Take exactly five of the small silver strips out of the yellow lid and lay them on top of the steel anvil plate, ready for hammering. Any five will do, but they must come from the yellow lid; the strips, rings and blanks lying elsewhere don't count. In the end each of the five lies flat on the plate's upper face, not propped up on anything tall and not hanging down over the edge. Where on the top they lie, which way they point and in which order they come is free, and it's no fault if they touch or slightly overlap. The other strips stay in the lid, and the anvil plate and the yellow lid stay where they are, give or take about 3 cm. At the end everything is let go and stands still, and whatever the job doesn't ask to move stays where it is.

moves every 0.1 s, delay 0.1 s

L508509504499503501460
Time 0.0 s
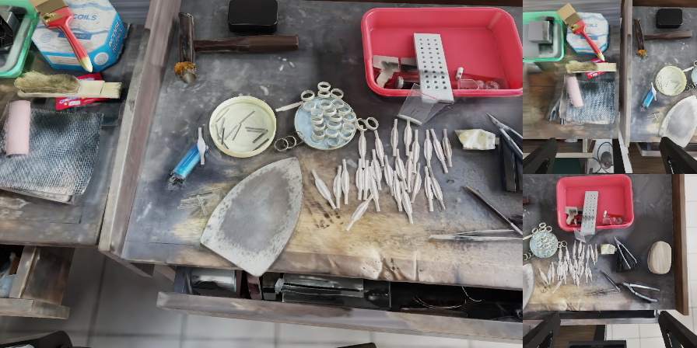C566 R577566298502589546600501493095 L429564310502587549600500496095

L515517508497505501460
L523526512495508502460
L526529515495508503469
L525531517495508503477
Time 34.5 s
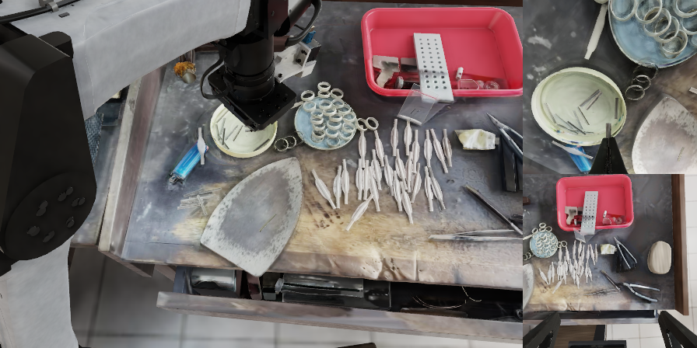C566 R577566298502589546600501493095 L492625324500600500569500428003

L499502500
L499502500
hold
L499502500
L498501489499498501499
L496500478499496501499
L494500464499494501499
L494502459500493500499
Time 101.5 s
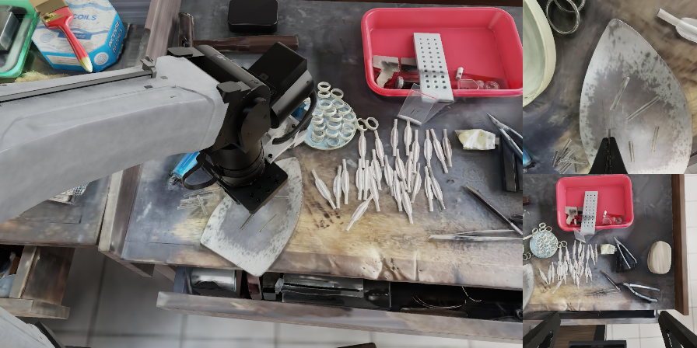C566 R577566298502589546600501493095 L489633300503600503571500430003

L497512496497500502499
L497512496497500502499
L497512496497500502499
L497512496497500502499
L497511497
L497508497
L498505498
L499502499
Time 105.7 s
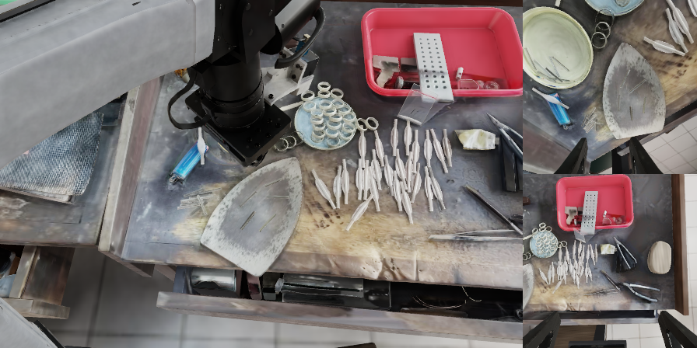C566 R577566298502589546600501493095 L489612306501600501571499429040

L499499501
hold
hold
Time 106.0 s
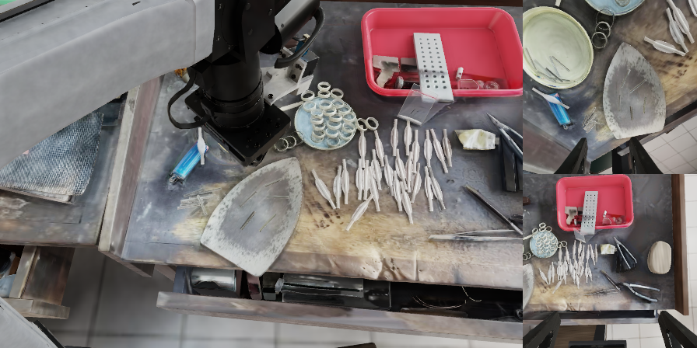C566 R577566298502589546600501493095 L489612306501600500571499429040

done
